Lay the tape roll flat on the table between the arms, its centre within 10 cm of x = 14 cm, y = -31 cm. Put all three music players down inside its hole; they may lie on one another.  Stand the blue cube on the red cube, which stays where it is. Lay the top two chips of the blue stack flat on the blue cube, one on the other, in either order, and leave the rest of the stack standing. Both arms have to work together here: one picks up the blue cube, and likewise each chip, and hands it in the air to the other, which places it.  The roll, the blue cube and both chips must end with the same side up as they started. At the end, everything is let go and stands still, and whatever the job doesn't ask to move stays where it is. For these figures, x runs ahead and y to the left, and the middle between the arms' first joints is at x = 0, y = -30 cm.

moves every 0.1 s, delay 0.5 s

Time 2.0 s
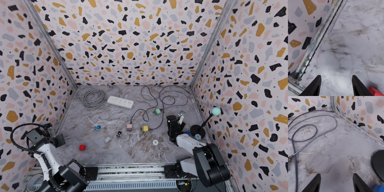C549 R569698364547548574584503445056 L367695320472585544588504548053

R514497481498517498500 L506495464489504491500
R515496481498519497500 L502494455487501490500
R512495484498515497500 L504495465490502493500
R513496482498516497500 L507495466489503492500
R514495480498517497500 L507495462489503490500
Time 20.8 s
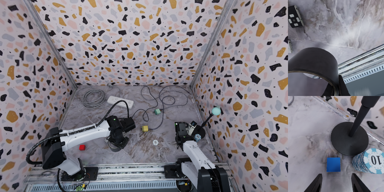C549 R583706341555569548569496428052 L470694314504600492587493451009

R500498502 L519512506504501501500
R500498502 L515512506504500501500
R500498502 L513511505503500501500
R500498502 L511509506503500500500
R500498501 L508509506
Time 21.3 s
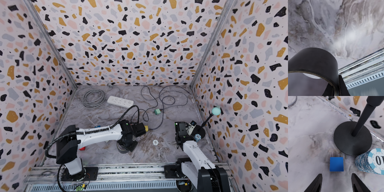C549 R582706342552569550570498429052 L482701313500600494584497445009

R500498501 L506509506
R500498502 L504511506
R500498502 L501514505
R500498502 L499513504502499503500
R500498501 L497511503501499503500
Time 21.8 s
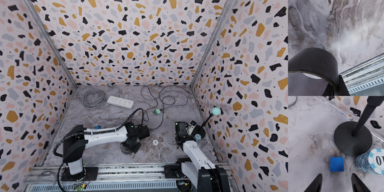C549 R582706342552569550570498429052 L485704313500600496583497444009

R500498502 L498509503501499503500
R500498501 L497508503501499503500
R500498501 L497508503501499503500
R500498501 L497508503501499503500
R500498501 L497508503501499503500
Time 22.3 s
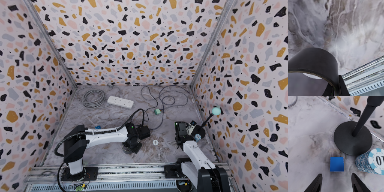C549 R582706342552569550570498429052 L487706313502600497583497444009

R500498501 L497508503501499503500
R500498501 L497508503501499503500
R500498501 L497507502
R500498501 L498504502
L499501501
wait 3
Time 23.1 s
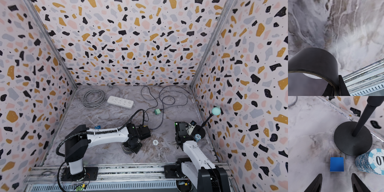C549 R582706342552569550571498429052 L487707314501600497583498444009

R504507504 L499506502
R507515507 L499513504
R508522508 L499515504
R506528506500500500500 L500515503
R503525504 L501510503
R501518504 L502506503
R500512503 L501504502
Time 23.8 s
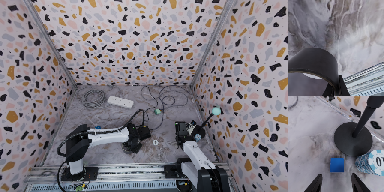C549 R583706344553568550570499428052 L486709314500600498583499444009

R500511501 L500503502
R500510498 L499503502500500499520
R500509496 L500503502500500499520
R500508495 L500502502500500499513
R500508494
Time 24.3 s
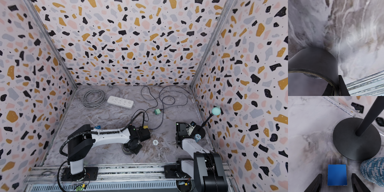C549 R585714345553569549570498428052 L486713314499600498583500444009

R500509493
R500509493497500500500
R500509493497500500500 L499489501
R500509493497500500500 L499478501
R500509493497500500500 L494465503500502499500
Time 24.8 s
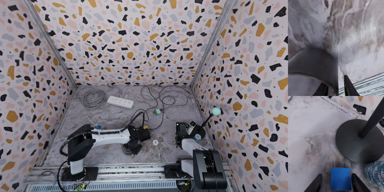C549 R585714347553568552570500428052 L487713314500600498583499444027

R500509492497500500500 L491453506500504498500
R500508493 L487448507500506497500
R500505496 L477454512499509497500
R500503498 L469463515499512497500
R500503498 L462471518498515498500
R500503498 L470479511498513498500
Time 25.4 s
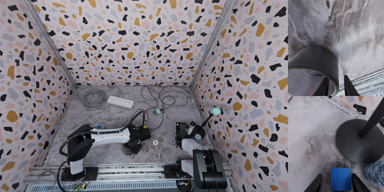C549 R585715347553568551570500428052 L486710314499600498583500444027

R500503498 L470488510497514499525
R500503497 L468494512497514500525
R500503497 L463497518498514500514
R500503497 L471495515499512499500
R500502498 L472495514499513498500
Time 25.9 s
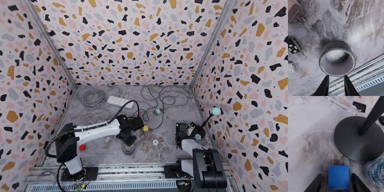C549 R585716346553568550570499428052 L476696324502600499577497437027

R500502498 L471497515500513499500
R500502498 L464500519500513499500
R500502498 L473499515500511499500
R500502498 L474499515501512498500
R500502498 L472499517502513498500
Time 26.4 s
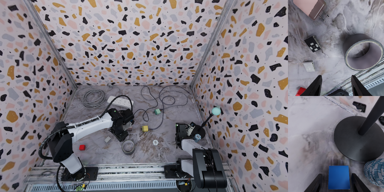C549 R585716346553568550570499428052 L465697330501600496571497429052

R500502498 L465501520502513498500
R500502498 L473499517502511498500
R500502498 L474498517503513497500
L472498517503514497500
L465500520503515497500
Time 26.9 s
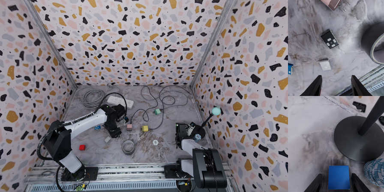C549 R585716346553568550570499428052 L452699336499600494563496422052

L473498516503512497500
L475499516503514497500
L474500516503515497500
L471502517503514497500
L473503516502513497500
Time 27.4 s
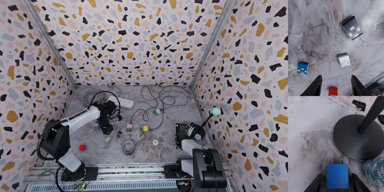C549 R585717345553569550570498428052 L438701344498600493555496417052

L480504513502513498500
L485505510501511498500
L488505508501509498500
L490505507500507498500
L492505506500506498500
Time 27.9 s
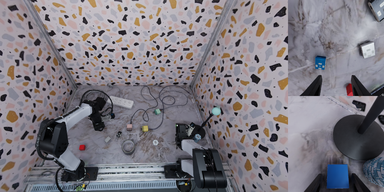C549 R585717345553569550570498428052 L425702350498600496545497411052

L496503504500505499500
L498504503500504498500
L500505502500503498500
L499508502
L499509501
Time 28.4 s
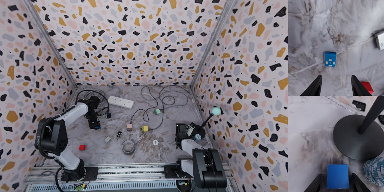C549 R585717345553569550570498428052 L419704354499600497537498407052

L500506501
L501503501
L502501501
hold
L502501499
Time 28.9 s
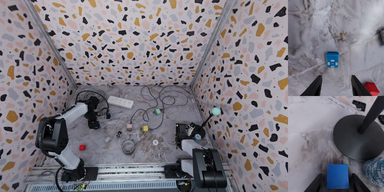C549 R585717345553569550570498428052 L417706355498600497534498406052

L502501499
L502501499
hold
hold
hold
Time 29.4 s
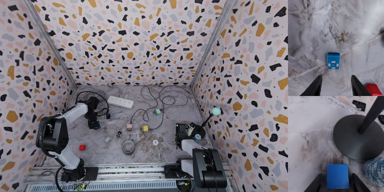C549 R585717345553569550570498428052 L417707355499600498533498406052

hold
hold
hold
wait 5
L498507503500501500500
R500500501 L496514507500502500500
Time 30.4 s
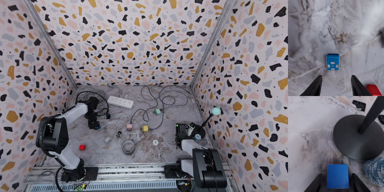C549 R585717345553569550570498428052 L417707355500600497533497406052

L496521507
L498522506
L500518505
R500498501 L500513506503502500500
R500498501 L500509506503501500500
L500507505
R500498501501500500495 L500504504
R500499501501500500495 L500502503
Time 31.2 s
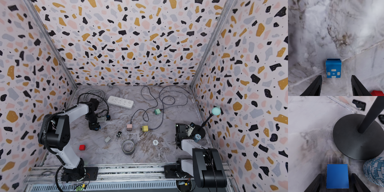C549 R585717345553569550570498428052 L416714355500600495532495405052

R500499501501500500491
R500499501501500500491
R500499501500500500491
R500499500500500500491
R500499500500500500491
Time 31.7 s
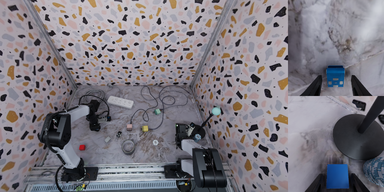C549 R585717345553569550570498428049 L416717356501600497531497405052

R500499500500500500491
R500499500500500500491
R500499500500500500491
R500499500500500500495
R500499500500500500495
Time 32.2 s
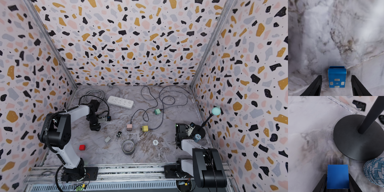C549 R585717345553569550570498428031 L416717357501600498531498405052

R500489500500500500495
R500479500500500500506
R493467506502496499500
R486462511502492499500
R483468510500490498500
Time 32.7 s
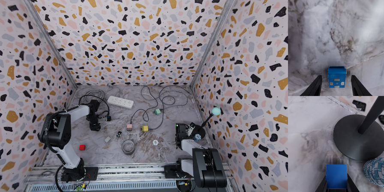C549 R585717345553569550570498428029 L416717357501600498531498405052

R476471509498487497500
R472473509498484496500
R473474508499484496500
R471473508500482495500
R467474508500480495500
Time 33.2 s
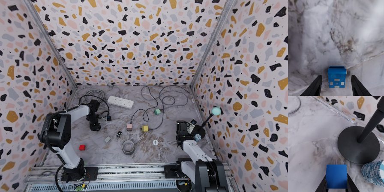C549 R583706348551566555572502431029 L416717357501600498531497405052

R474480507500484496500
R472480507500483496500
R468480506500480496500
R459475507502476496500
R456470506503475496500
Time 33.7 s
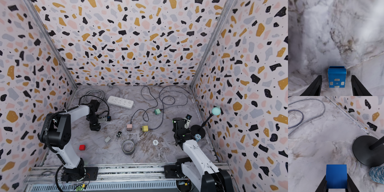C549 R573697351542564565585499447029 L416717357500600498531498405052

R467476505502481497500
R468476503502482497500
R467475501502482497500
R469476501503483497500
R470476501503483498500
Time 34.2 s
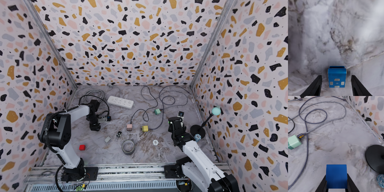C549 R559689353526561575596494472029 L416717357500600498531498405052

R473480501502484497500
R473481500502484498500
R476482501502486498500
R479486501502488499500
R480488501502489499500
